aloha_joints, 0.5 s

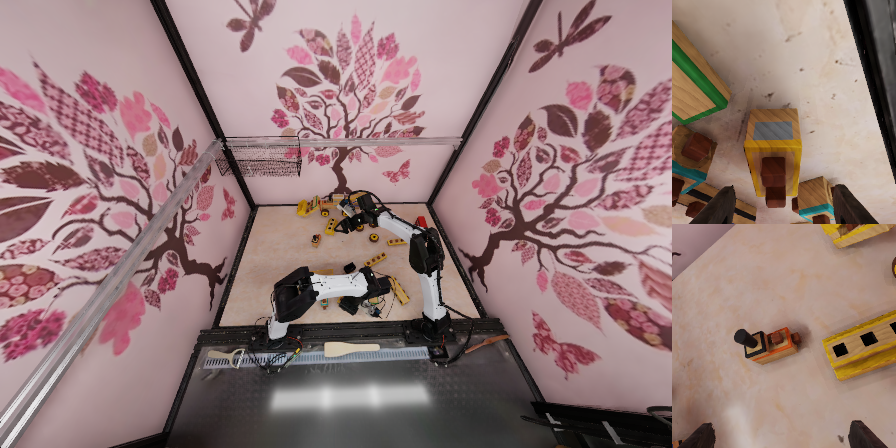R joints 27 126 106 -30 -36 -7, 454 33 144, 20 76 -62, 78 -51 -38, 75. L joints -73 110 81 -72 -11 46, 114 20 58, 12 25 -96, -86 51 2, 54. Camera -140 80 871, 64 -3 -77, -4 -100 0
[-1.276, 1.917, 1.407, -1.256, -0.185, 0.799, 0.58, 0.464, 2.198, 1.846, -0.522, -0.634, -0.114, 0.81]

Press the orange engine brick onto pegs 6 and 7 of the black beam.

[-1.041, 1.703, 1.500, -1.382, -0.136, 0.576, 0.58, 0.660, 2.355, 1.942, -0.458, -0.372, -0.407, 0.82]
